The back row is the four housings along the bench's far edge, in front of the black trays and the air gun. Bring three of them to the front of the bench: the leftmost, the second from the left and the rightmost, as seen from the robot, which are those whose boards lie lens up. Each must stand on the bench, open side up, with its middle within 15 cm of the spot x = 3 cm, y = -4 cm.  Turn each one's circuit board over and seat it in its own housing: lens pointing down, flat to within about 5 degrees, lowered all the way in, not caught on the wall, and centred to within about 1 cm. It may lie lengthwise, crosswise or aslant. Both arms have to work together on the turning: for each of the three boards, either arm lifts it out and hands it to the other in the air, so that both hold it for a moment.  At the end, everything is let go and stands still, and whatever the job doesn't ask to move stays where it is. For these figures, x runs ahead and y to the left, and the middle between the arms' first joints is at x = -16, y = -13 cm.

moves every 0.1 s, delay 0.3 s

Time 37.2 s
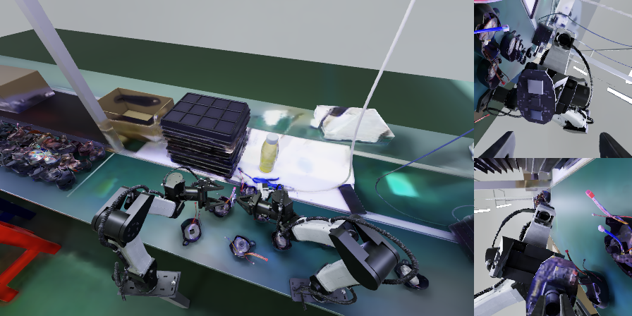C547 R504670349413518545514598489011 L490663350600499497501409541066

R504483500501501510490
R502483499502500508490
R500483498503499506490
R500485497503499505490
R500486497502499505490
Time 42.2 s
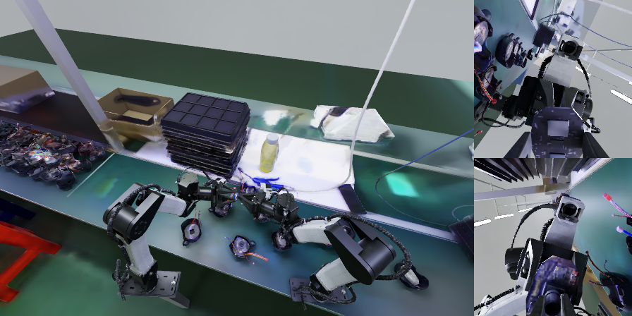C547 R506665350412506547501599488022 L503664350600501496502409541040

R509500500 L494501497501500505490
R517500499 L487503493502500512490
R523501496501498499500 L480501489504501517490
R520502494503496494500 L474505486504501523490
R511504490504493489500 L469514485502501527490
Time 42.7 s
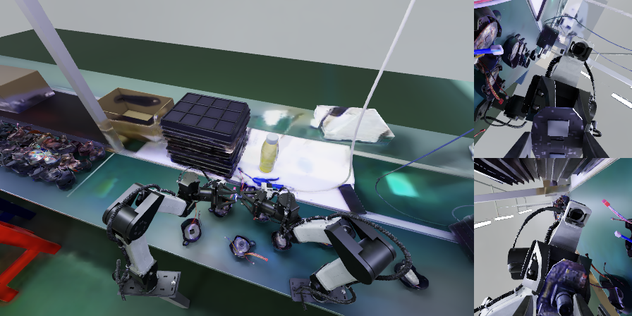C547 R507666351413506548501599488032 L503666349600506495507410543040

R498510488504489483500 L467524480499501530490
R490514491504487479500 L465528476498502531490
R487515495505487476500 L463527473498502531490
R486516494506487474500 L463522473499502531490
R486518491505487473500 L463517474500502530490
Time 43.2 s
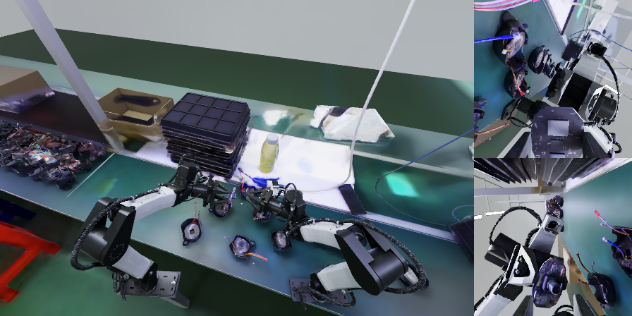C547 R512666351412514545513599496032 L494666348594534498532413538040

R486519489505486473500 L463513475501503530490
R487519490505487473500 L463512476501503529490
R489522492505488472500 L463512476501502529490
R490526494505489471500 L463512476500502529490
R492531495504490470500 L463510477500502530490
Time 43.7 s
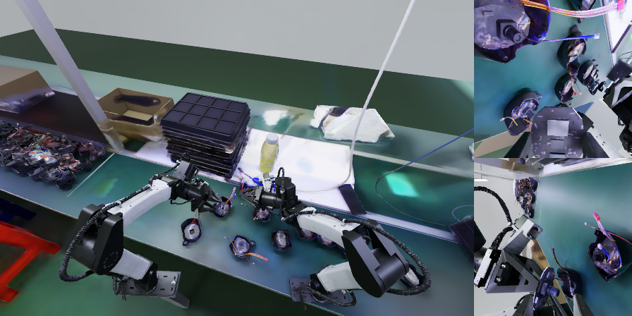C547 R506667352413534534540591511032 L483673342575566498562431537040

R494533495504491469500 L465509478501502529490
R494531495504491469500 L464509478501502530490
R495528496505491469500 L462508478501502530490
R496527496505491469500 L462507479501501530490
R497528496505491469500 L461507480501500530490
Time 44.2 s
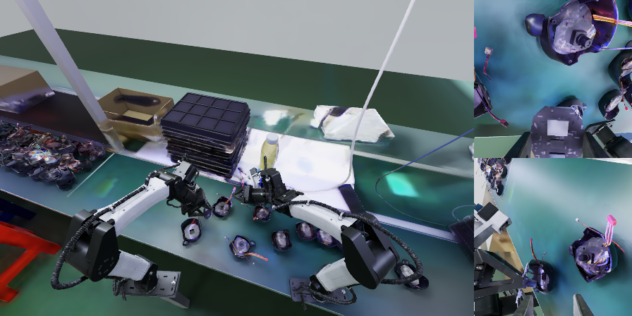C547 R500671352422556528562573528032 L472678337548588499582456536040

R498528495505491469500 L461506480501500529490
R503525495502494475500 L468503484500499522490
R504523495502494475500 L471502486500498519490
R503522496503494474500 L473501486500497518490
R498522497505492472500 L478501487499498514490
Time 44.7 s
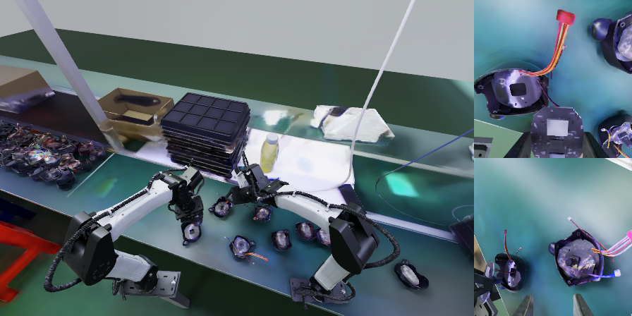C547 R494675352437574525575549544032 L462682332517599499593484532040

R499522495505492472500 L483500488499498510490
R505521495503494475500 L486499489498498507490
R508520496503496477500 L488499489498498505490
R508518496502496478500 L489499489498499504490
R505518496503496479500 L490499489498499504490
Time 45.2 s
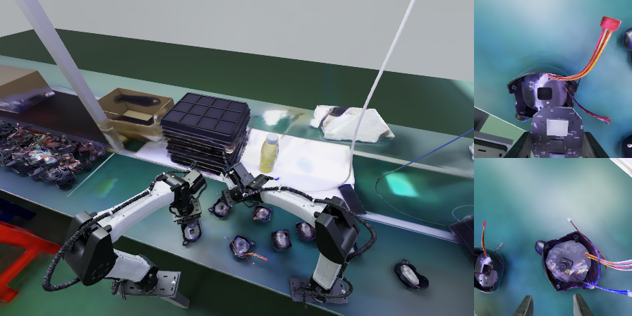C547 R490678353454585527579526555032 L458682331505600502594495533040

R506516495502497482500 L492500490498499503490
R508516495501497482500 L494501492498499503490
R508515496501498483500 L496503494498500502490
R507513497500498486500 L497503496
R509513495499499488500 L499502498
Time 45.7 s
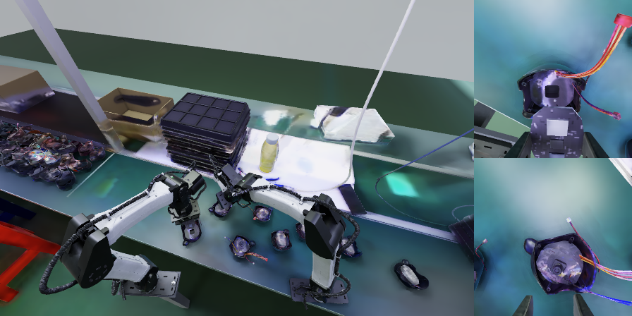C547 R489681353466589529579510561032 L456682329502600501594498534040

R510512494498500490500
R509510495498501492500
R508510495498501493500
R507510495498501493500
R506509496499501494500
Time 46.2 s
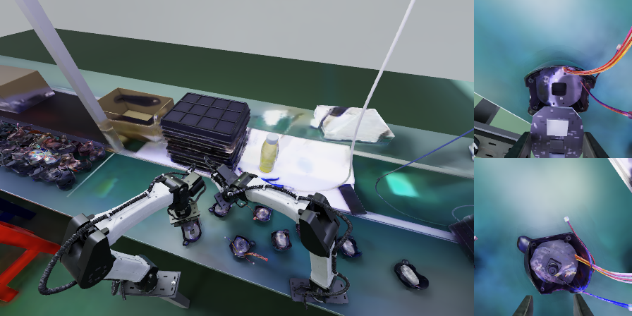C547 R489681354471591530577504563032 L455682328501600499594499534040

R505506497499501496500
R503503498
hold
hold
hold
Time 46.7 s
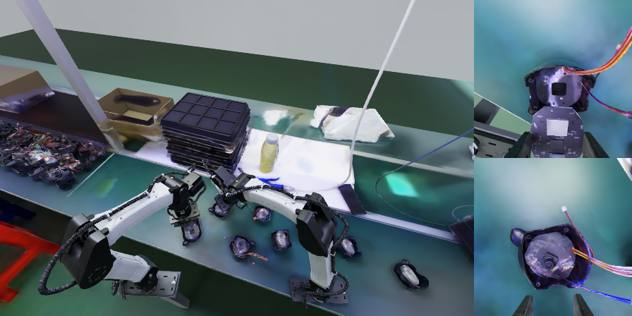C547 R491684352477593529578500563032 L455682328501600500594499534040

hold
R498503500 L501503501
R497507501 L501505501
R494515502 L501513502
R491523503 L502519505
R489527505 L504525507
R488527507 L506527510502500498490
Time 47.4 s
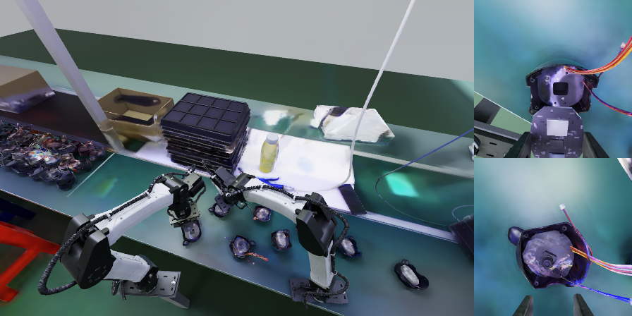C547 R491685352478593529578499563032 L454684327500600498594501534040

R491524508 L506527511503500498490
R493521508501501502500 L506527511502500498490
R495516507501501502500 L506525510
R496512506501501502500 L506522510
R497508505502501503500 L505517510
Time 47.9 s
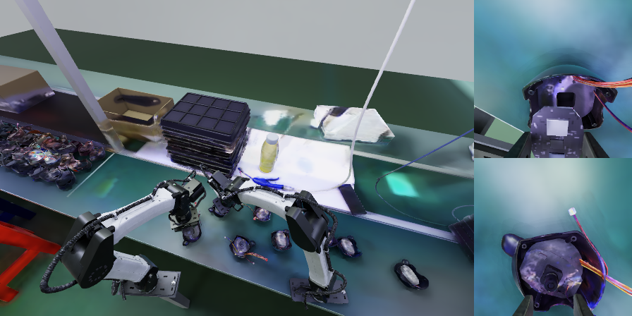C547 R488693354479594528577499563032 L454692326500600498594501534040

R498506504502501503500 L505514509
R498506504 L504511508
R499505503 L503509507
R499505503501501502490 L503508506
R500505502501501501490 L502507505
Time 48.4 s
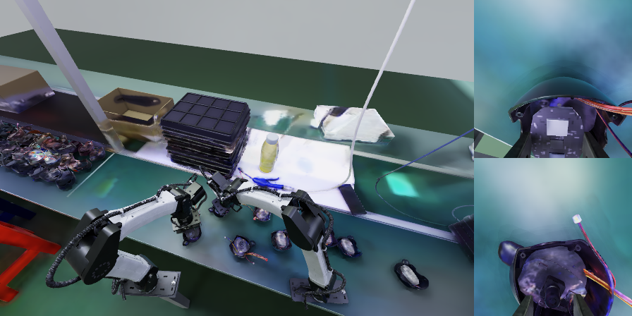C547 R487695354478594528577499563032 L455696327501600500594499534040

R499503502500501501485 L502507504
R499501501500501501490 L502508504
R499501501500501501488 L502507504500500500514
R500502500500501500493 L502504503
R501498499499500500495 L501502502
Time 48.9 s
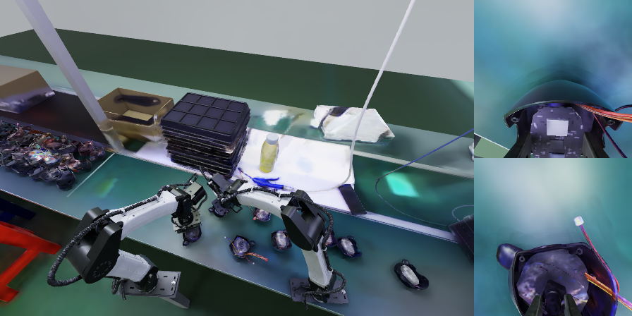C547 R487696355477593529578499563013 L455698328501600500594499534040

R501494499 L501501501500500500495
R501483499 L500497499500500500495
R502471499499500500490 L500493499
R504455498497503505490 L500482499
R505442498495505510490 L500471500
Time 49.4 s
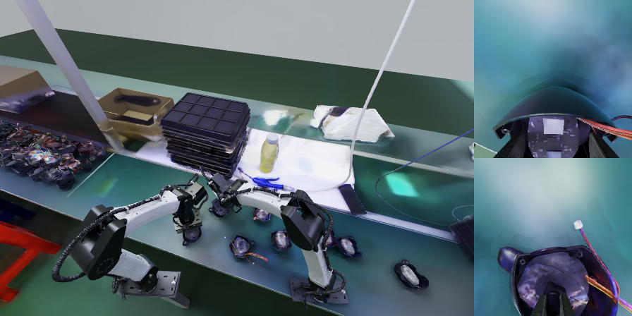C547 R487696355477593530578500563011 L456699329501600500594499534048

R508434496492508514490 L502466501501502497500
R509425494491509518490 L503466501503503494500
R506427492492507519490 L503472497503504493500
R506430489490507520490 L507475499505507489500
R507432487489508522490 L512476503507509485500
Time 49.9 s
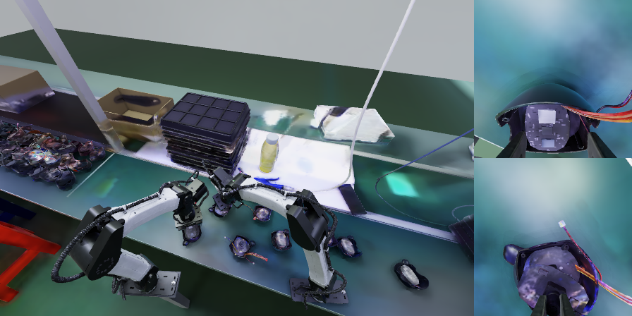C547 R489685357473592527583507556011 L457693331503600502595497532048

R506443487490506519490 L512480503506508486500
R507446486490507521490 L516481506508510482518
R506449485489507523490 L520483508510511480518
R507458485488508525490 L523481510513513476509
R508469485487509527490 L526478512515514474500
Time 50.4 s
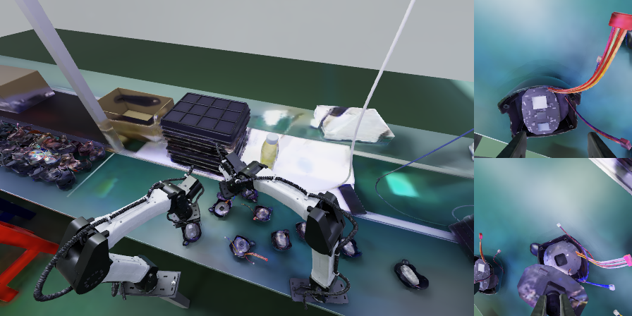C547 R491670357459588523585528544011 L458688331514599507596485523056

R505477488488510528490 L528477514516515473500
R501478490490510530490 L530476515516516473500
R498474493492510531490 L531475516516517473500
R497470495493510533490 L531472516517517472500
R497467498494510533490 L531470516518517471500
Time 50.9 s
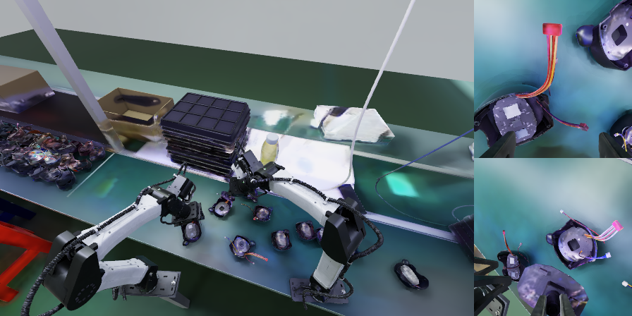C547 R497668353444581517582553522011 L463685334538591515591460508065

R497468498495509533490 L531468515519517471500
R497468498495509533490 L531466515520517471500
R498467497496509533490 L531465515521518470500
R498465498496509533490 L530464515521518470500
R499464499497509533490 L529465514521518470500
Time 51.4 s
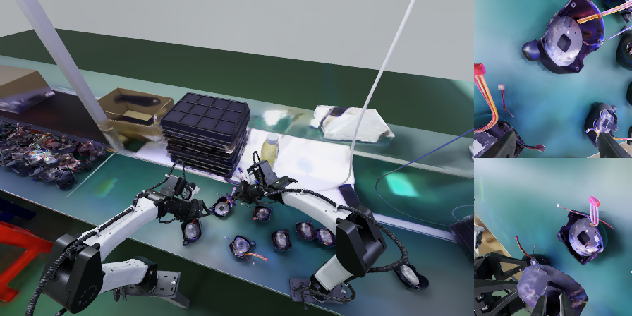C547 R501672351427566520566575497011 L471682338563576518578438488065

R499463500497509533490 L529466513520518471500
R501463500498509533490 L528467512520518471500
R501462500498509533490 L527465513520518471500
R502461500499509533490 L526464512521518471500
R502460500500508531490 L524463511521518471500
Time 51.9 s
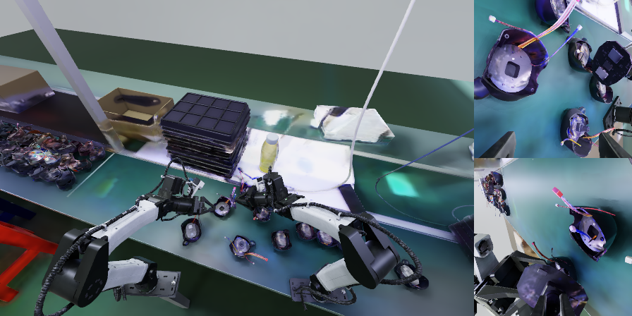C547 R504675349416547528540588474011 L479677342584551517554423466065

R501459500502506528490 L521463509520517473500
R500460501504504522490 L516465506517514477500
R499464502506502516490 L513466504516512480500
R499470502506500511490 L511468501514511482500
R500476501506500508490 L510472501512511484500
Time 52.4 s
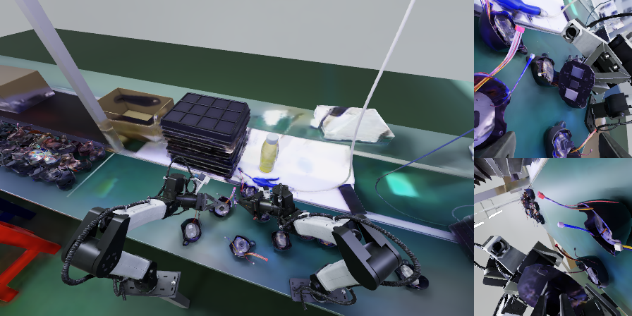C547 R506673349411526537511591461011 L486673347596525509526419448065

R500480500506499507490 L509474499511511485500
R500483500505499505490 L507477497510510488500
R500484500506499504490 L507478496510509489500
R500486500505499503490 L507478496510509489500
R500489500504499503490 L505482496508508491500
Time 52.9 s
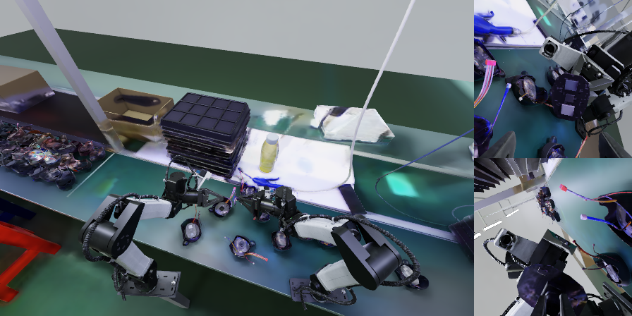C547 R505669349410519539503592462011 L489669350599509504510421439065

R500492499503499502490 L504484494507507493500
R500494498 L502483493507506495500
R499496497 L502485493506505496500
R499498497 L502489493504505497500
R500498498 L502491494504505498500
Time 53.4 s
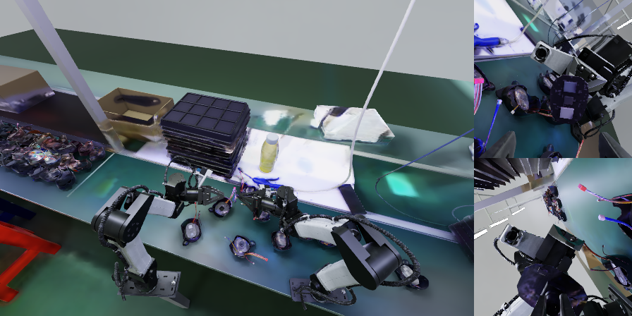C547 R506666350410515540500594466011 L490666351600502501502424435065

L502494495503504499500
L502496497502503499500
L501497499
L501497501
L501499502
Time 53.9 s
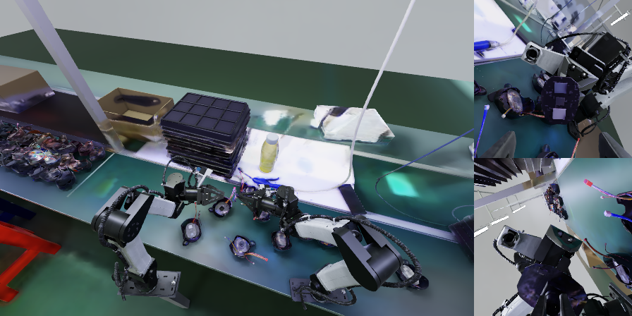C547 R505665349409514540500594466011 L490664349600500497497426433065

L500499502
R500502500 L500499502
L500499502
hold
hold
hold
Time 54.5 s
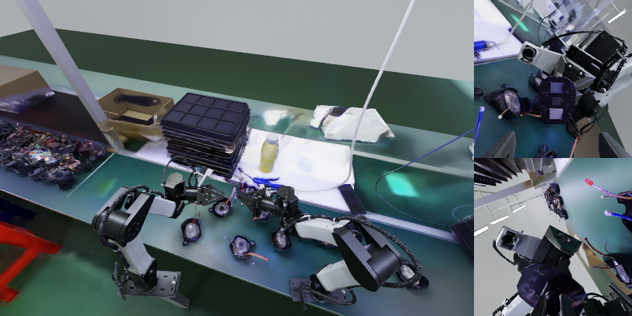C547 R505665349409514539500594466011 L491663349600499496496427432065

hold
L503501501
L506501501
L513501501
L518500502501499501500
L514501503
L513502506500497501500
L511505506499496501500
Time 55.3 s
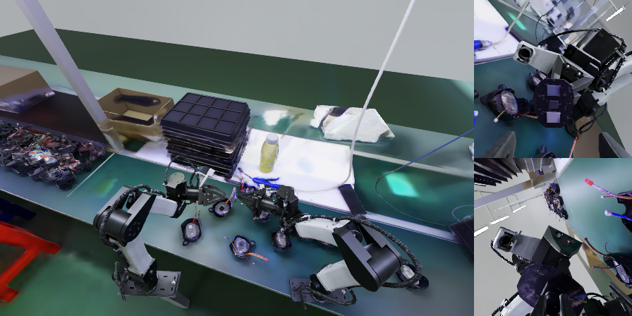C547 R505665349409514539500594466011 L494663348600499492494427432065

L512505506499496501500
L509505506499496501500
L508503507499496501500
L508503507500496501500
L509504505499497501500
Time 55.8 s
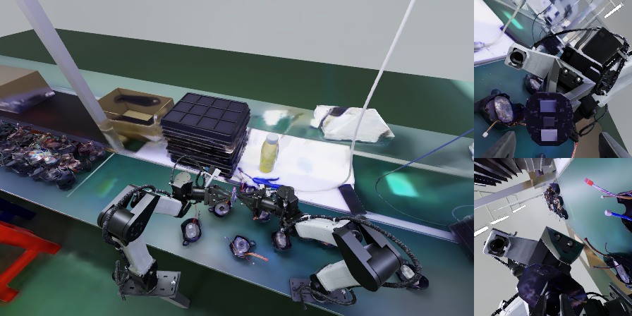C547 R505665349409514539500594466011 L499662348600499492493428431065

L508505505499497501500
L506505505499496502500
L504504506499496501500
L503503505499496501500
L502503505500497501500
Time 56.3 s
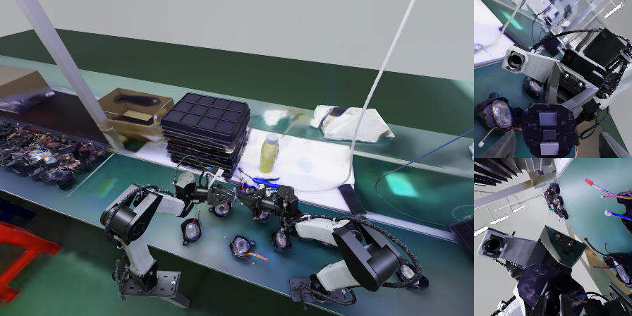C547 R505665349409514539500594466011 L501662348600499492493428431065

L501503505500497501500
L501503505499497501500
L501503505499497501488
L501503504499497501488
L501503503500498501484
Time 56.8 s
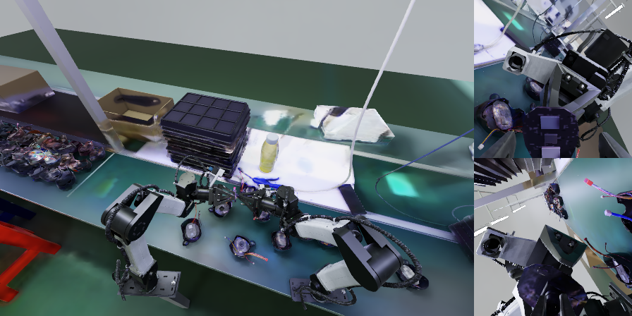C547 R505665349409514539500594466011 L502662348600499493494428431065

L501502501500499501490
L501501500500500501483
L501500500500500500487
L500499500500500500491
L500499500500500500492
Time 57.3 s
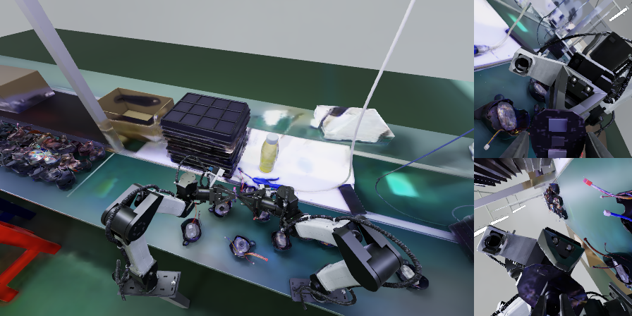C547 R506665349409514540500594466011 L502663349600500495497428431041

L500499500500500500492
hold
R500500500500499500514
R500500500500499500510
R500500500500499500520
R501500499500499500511 L500498499
R505499499500500500507 L499499500501500502490
R509500500 L498500500501500505490
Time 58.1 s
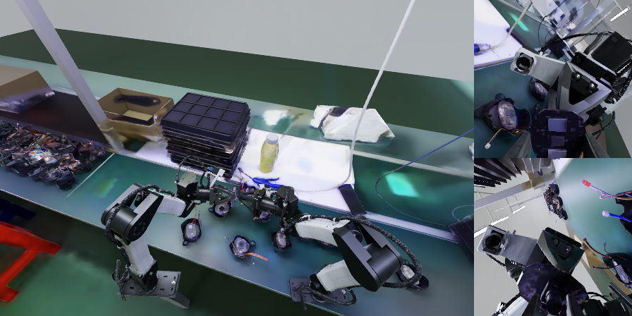C547 R506665349409514540500594466025 L502664349600500495497427432040

R517500499500500499500 L496502501501500512490
R524499496501499499500 L493502501502500517490
R522499490504495495500 L491503501502499522490
R516501485507492490500 L488512499500499526490
R505505478509488484500 L485522496496499530490
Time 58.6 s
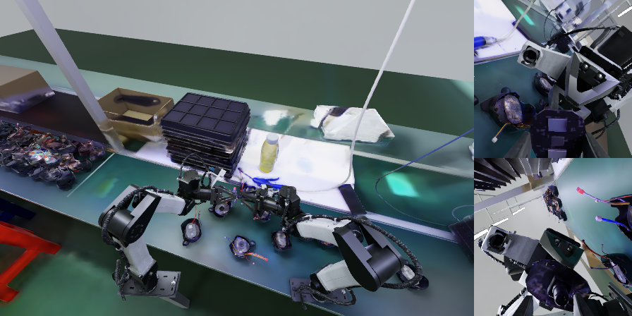C547 R510666350410515541499593464032 L503664351599509495503427431040

R500510475510486480500 L483526494495499531490
R497510476511485478500 L481525491495499531490
R496507477513485477500 L482523490496500531490
R495507476514484477500 L483521490496500531490
R496508475514484476500 L483520491496500530490
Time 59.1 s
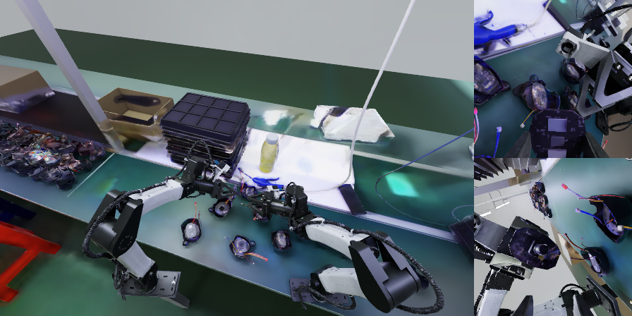C547 R515669345410527533518594472032 L500667355591540500529435430040

R498509477514485475500 L483524493494499530490
R500509479514486475500 L482528494493498531490
R501509480515487474500 L482527494493498531490
R502509480515487474500 L481524494494498531490
R503508480515488474500 L481522495494497531490
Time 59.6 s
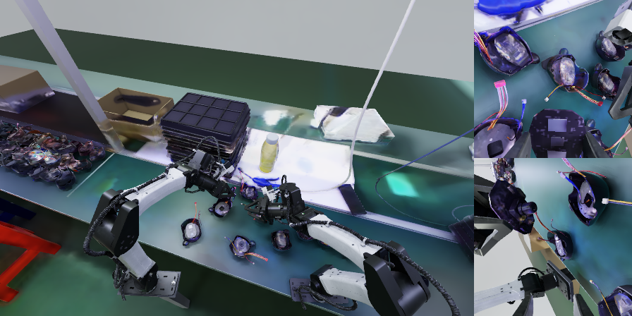C547 R512672335414547520546588491032 L497670355572570502550450430040

R504507482515488474500 L480522496495497531490
R505506483516488475500 L479522496494497531490
R505506484516488475500 L478521495494496531490
R506506485516488475500 L478520495494495532490
R506505486516488474500 L477519495495495532490
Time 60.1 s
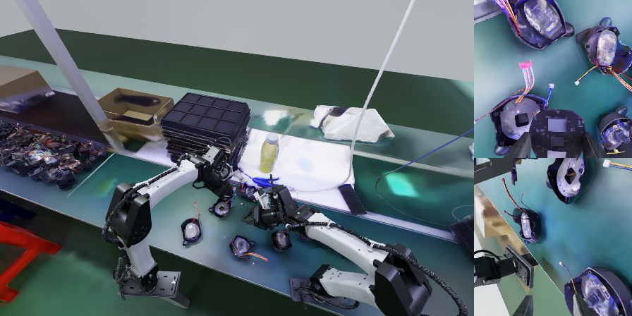C547 R511676325427567512568572513032 L494675356543590502566470431040

R507505487516488474500 L477517494495494529490
R507507487516489474500 L477516494495494526490
R509511488515489473500 L479512493495494519490
R509511489515489472500 L482509493495495514490
R509507496512493479500 L485507492495495509490
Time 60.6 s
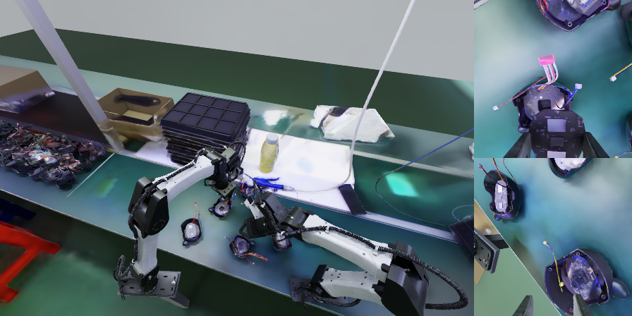C547 R510678317444582513579549537032 L491680357513599503572492431040

R509504498512494481500 L489506493495496506490
R510503498511495482500 L492507493495496505490
R507503497511494482500 L493507493495496504490
R506501499509495485500 L494506494496497504490
R507501501509496486500 L496504496497498502490
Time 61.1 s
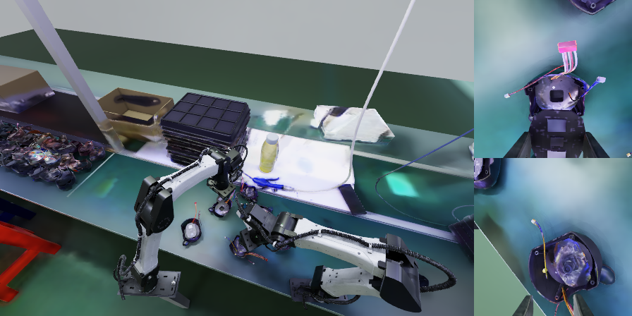C547 R510682311461591517582526551032 L489680357504600502574498432040

R507500501509496487500 L497502497
R506500498509495487500
R506500499509495487500
R506498501508497488500
R506497503507497490500
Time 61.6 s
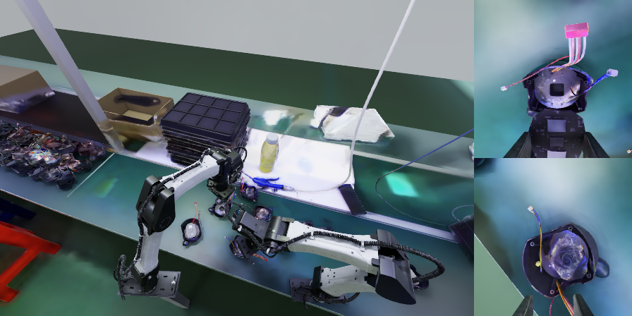C547 R510684308471594520581512558032 L487682356501600499575498434040

R506497505506498492500
R506497505505499493500
R505497505505499494500
R505496505505499494500
R504496505505499495500
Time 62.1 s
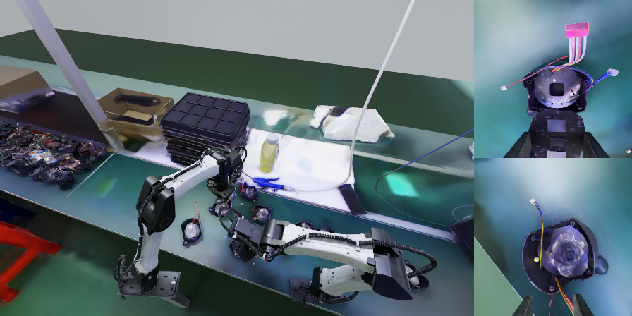C547 R510685307476594522579506561032 L487682356501600499575498434040

R504497504504499496500
R504499503502500497500
R503500501
hold
hold
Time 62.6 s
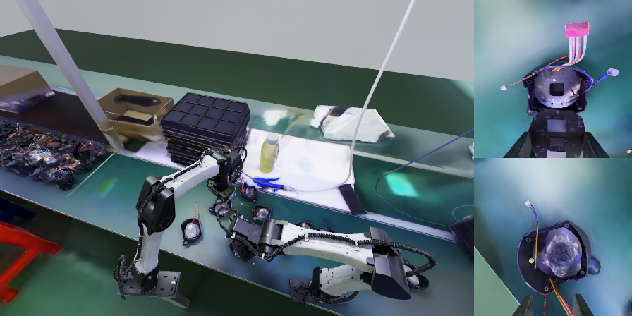C547 R511684308479594526579501561032 L487682356501600499575498434040

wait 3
R498503502 L501502501
R498506504 L501505501
R498515509 L502513501
R497522514 L504520503
R495527516 L506524505
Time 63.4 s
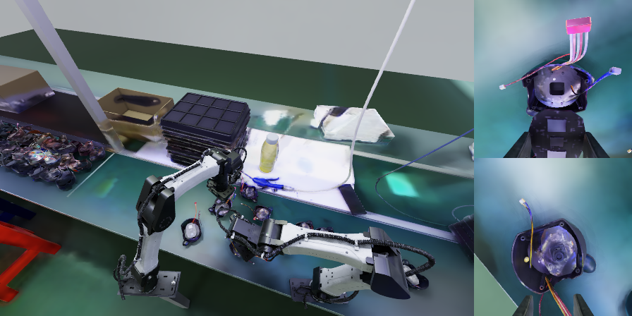C547 R512684308481595526579499561032 L487683355500600498575498434040

R495530514 L508525508503500498490
R494527509 L508525509504500497490
R493523507500499504500 L509525509504500497490
R494517505500500504500 L508524509503500498490
R495513503499500504500 L509520509503500497490
